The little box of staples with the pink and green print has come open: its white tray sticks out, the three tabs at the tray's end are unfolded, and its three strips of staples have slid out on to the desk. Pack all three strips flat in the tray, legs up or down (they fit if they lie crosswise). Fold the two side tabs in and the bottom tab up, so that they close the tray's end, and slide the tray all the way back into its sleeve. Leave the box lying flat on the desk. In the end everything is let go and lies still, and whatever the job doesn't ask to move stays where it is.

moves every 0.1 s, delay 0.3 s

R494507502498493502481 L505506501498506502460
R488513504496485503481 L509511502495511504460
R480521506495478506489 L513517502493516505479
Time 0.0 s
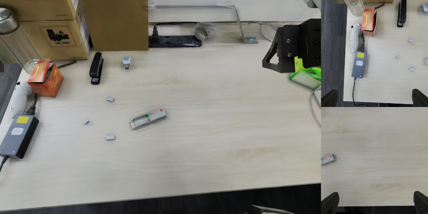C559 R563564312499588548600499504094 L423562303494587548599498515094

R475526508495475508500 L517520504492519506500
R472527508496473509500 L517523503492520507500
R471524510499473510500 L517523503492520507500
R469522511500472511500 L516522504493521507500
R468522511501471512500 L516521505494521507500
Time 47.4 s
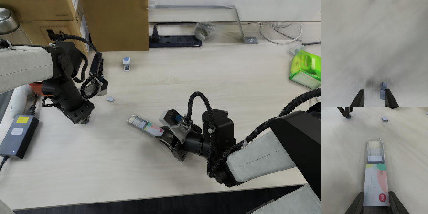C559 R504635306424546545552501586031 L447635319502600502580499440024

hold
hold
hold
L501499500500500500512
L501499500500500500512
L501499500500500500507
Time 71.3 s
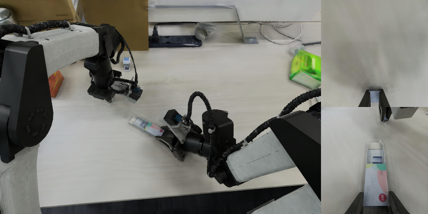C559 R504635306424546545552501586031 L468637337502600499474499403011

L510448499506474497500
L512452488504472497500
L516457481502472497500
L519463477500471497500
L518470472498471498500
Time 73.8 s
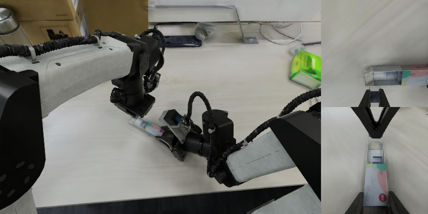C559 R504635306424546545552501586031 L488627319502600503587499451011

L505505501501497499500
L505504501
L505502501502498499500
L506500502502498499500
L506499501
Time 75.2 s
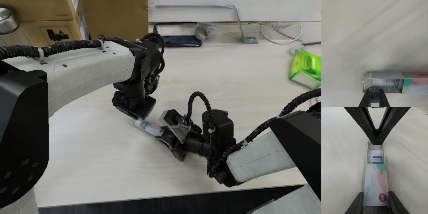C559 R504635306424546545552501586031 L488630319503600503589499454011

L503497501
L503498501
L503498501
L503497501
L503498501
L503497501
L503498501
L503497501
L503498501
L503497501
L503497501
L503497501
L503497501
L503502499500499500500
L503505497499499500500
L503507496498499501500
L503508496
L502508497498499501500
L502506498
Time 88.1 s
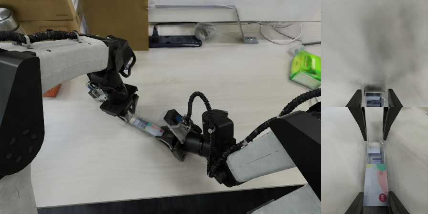C559 R504635306424546545552501586031 L480635317522597489543501590030

L501497501501501500494
L501497501501501500494
L501497501501501500494
L501497501501501500494
L501497501501501500494
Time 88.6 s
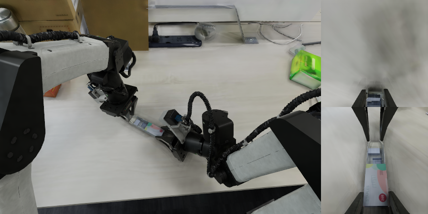C559 R504635306424546545552501586031 L480635317522597489543501590020

L501497501501501500494
L501497501
L501497501
L501497501
L501497501
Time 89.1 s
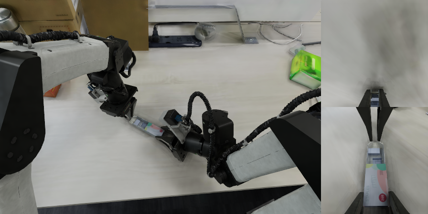C559 R504635306424546545552501586031 L480635317522597489543501590009

L500497501
L500498501
L500498501
L500498501
L500498501
L500498501
L500498501
L500498501
L500498501
L500498501
L500498501
L500498501
L500498501
L500498501
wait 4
L502499499
L505499497500502500500
L508499496
L511499495500503500500
L516499492
L519499489499501501500
L521499488498500501500
L521499487497498501500
L521499487497496501500
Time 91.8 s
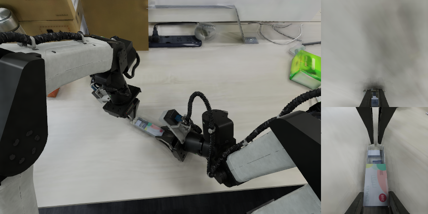C559 R504635306424546545552501586031 L484635316521597488546500589009

L520500487497496502500
L514500490497496501500
L508500493498496501500
L495501500501496506500
L488502504503497510500
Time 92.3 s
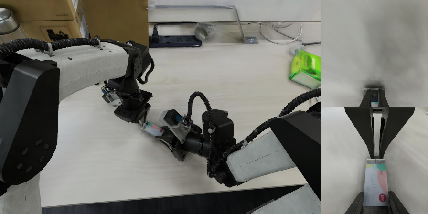C559 R504635306424546545552501586031 L492635312520597486547503588009

L487502504503497510500
L486502505504498511500
L485503504503498511500
L486502503503498510500
L487502503503498510500
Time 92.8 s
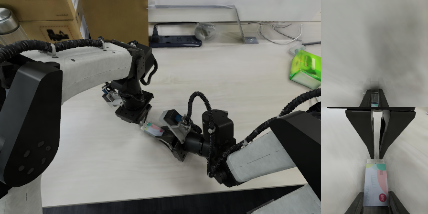C559 R504635306424546545552501586031 L489635313514598489546503589009

L488502502503498509500
L491502501502498507500
L494501499501498505500
L496501498500498504500
L497501498500498503500
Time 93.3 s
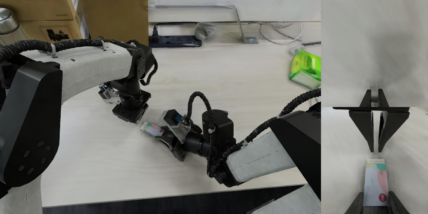C559 R504635306424546545552501586031 L485635315505600493546503589009

L500502497500499503500
L503503497
L504503496
L503503497
L501503498
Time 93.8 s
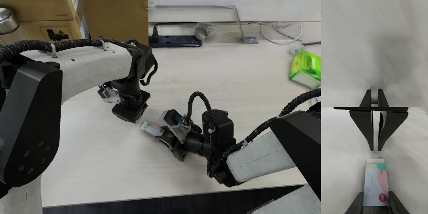C559 R504635306424546545552501586031 L485635315504600494546503589009

L499503499
L499503499
L499503499
L499503499
L500503499
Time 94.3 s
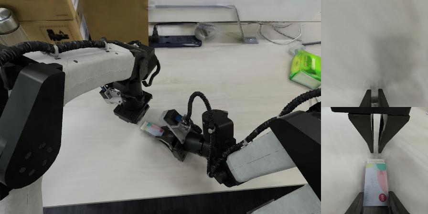C559 R504635306424546545552501586031 L486635315504600494547503588009

L500503499
L499503499
L499503499
L499503499
L500503499
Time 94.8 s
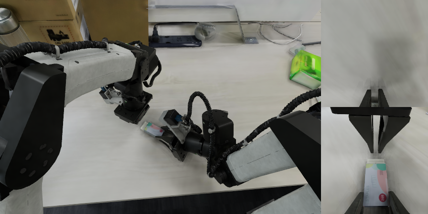C559 R504635306424546545552501586031 L486635314503600495545504589009

L500503499
L500503499
L500503499
L500503499
L500503499
L500503499
L500502499
L500502499
L500502499
L499502499
L499502499
L499503499
L499502499
L499504499
L499506498499501500500
L499506498
L499506498
L499506498
L499506498
L499506498
L499505498
L499503499
hold
L499502499
L505500497500502500500
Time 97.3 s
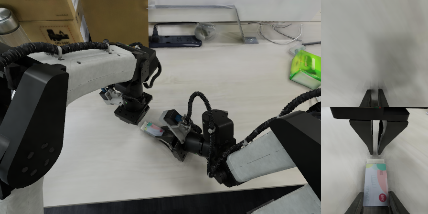C559 R504635306424546545552501586031 L486636314502600494545504589009

L511498494501504500500
L515496493501505499500
L518494491501506498500
L516492492501504497500
L512490495502503497500
L511486497502502496500
L512483497503502495500
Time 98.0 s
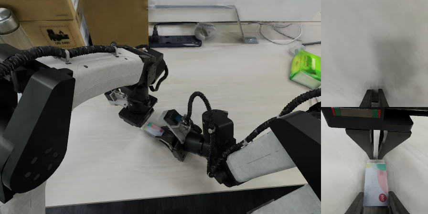C559 R504635306424546545552501586031 L489636313500600496550504587009

L514480497504503494500
L515478497504503494500
L516479496504503494500
L516480496503503494500
L515482496502503494500
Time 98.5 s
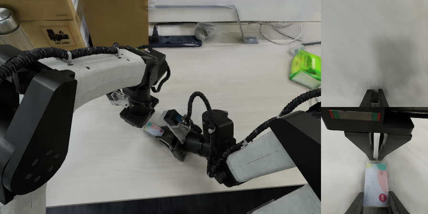C559 R504635306424546545552501586031 L490636313499600497550503586009

L511483498502501494500
L510485497502501494500
L510489497501501495500
L510491496500501495500
L509494495499501496500
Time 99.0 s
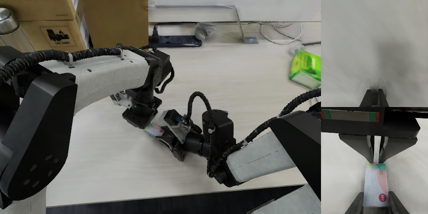C559 R504635306424546545552501586031 L491635312499600497552503585009

L509495495499501496500
L509495495499501496500
L509495495499501496500
L509495495499501496500
L509495495499501496500
L509495495499501496500
L508495495499501496500
L508495496499501496500
L508495496499501496500
L508495496499501496500
L508495496499501496500
L508495496499501496500
L508496496499501496500
L495496503499501496500
L482496510499501496500
L480496511499501496500
R500499500500500500523 L476491513500500498537
R499500500500500500523 L470486516502500501537
R499491502503500501514 L466477518503499503519
R498482505506500502500 L464468519503499505500
R497473507509500504500 L466461519503499505500
R497467508511500505500 L466458516503499505500
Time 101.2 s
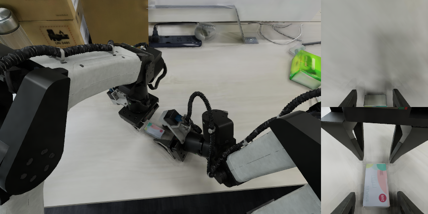C559 R504635306424546546552501586053 L489634314507600493555502584046

R503460503508500503500 L464459512502499506500
R509453498505500502500 L462461510501498507500
R507464496503499501500 L466470508501498507500
R505484497 L470479505501498507500
R501506496494498498500 L473487502500498507500
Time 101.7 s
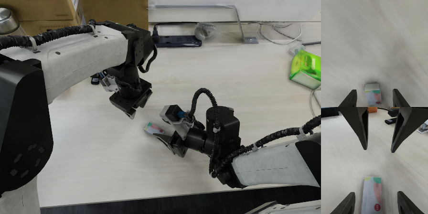C559 R505619308422535552553492585053 L485623319509600495555499584046

R500506497495498499500 L475489504501498507500
L476489506502498506500
R499497501 L476489507503498506500
R499496502 L477489508503498506500
R499496502 L477489508503497506500
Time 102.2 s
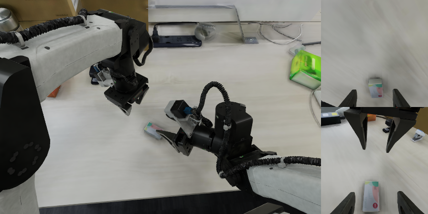C559 R506619307422538550552494585053 L483621318508599493555501583046

R499496502 L476489508503497506500
R499496502 L477489508503497506500
R499496502 L477489508503497506500
R499496502 L477489508503497506500
R499496502 L477489508503497506500
R499495502 L476489508503497506500
R498495502 L479490507503498505500
R498495503 L484492504503499505500
